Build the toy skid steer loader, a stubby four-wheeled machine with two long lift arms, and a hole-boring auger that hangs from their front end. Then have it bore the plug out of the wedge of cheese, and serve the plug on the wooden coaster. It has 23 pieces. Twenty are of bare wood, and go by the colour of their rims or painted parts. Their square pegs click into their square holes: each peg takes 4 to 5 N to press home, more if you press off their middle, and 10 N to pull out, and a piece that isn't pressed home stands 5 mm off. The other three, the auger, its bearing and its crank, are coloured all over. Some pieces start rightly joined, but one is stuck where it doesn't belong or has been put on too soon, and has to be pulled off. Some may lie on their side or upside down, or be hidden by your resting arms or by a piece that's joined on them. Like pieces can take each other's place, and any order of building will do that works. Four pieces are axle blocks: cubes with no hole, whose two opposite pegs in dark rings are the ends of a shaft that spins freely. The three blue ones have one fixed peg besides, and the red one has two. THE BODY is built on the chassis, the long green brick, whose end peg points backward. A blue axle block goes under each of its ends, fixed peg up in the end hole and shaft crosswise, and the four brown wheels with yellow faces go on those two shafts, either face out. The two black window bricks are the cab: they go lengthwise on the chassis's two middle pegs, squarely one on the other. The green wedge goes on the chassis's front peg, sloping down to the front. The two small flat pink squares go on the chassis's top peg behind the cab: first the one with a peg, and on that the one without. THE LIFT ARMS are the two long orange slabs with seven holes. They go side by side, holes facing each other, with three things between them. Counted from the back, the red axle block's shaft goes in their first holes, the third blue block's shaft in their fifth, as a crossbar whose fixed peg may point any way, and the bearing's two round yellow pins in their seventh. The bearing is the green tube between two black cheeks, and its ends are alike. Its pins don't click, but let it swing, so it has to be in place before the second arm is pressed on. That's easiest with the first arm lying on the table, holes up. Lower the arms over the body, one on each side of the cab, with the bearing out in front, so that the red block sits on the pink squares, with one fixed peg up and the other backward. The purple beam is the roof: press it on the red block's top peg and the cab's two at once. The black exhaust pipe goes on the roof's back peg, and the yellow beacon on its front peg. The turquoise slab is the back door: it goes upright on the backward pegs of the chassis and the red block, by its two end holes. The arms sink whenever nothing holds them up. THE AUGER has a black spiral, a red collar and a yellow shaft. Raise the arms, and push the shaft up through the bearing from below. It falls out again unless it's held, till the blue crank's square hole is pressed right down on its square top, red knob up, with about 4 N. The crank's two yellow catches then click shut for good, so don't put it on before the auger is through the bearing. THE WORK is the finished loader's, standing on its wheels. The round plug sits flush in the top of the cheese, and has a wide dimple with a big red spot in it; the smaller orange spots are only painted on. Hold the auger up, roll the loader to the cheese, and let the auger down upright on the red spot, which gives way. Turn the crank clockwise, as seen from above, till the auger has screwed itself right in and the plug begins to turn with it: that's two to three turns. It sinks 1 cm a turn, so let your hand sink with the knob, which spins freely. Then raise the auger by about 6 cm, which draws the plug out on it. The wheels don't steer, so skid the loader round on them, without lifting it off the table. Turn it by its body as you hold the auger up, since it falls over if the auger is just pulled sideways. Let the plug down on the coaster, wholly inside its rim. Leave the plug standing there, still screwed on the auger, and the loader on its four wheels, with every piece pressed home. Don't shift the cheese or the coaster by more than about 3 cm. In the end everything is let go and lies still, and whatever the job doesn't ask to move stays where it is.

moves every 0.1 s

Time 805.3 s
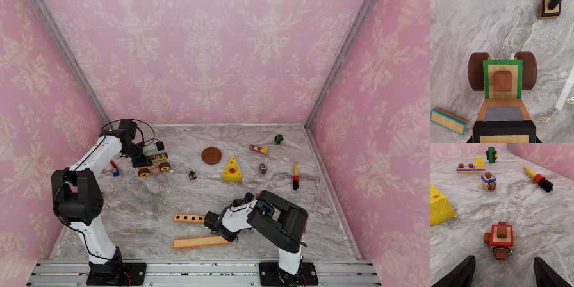C550 R538709341556540572581493441069 L427690385529593524531514406031

R499480511515501497500 L499510468482499499490
R498478511514500498500 L499510467483499499490
R498477511513499497500 L500510467483499499490
R498477511512498497500 L500510467483499499490
R497477511511498496500 L500509469484499499490
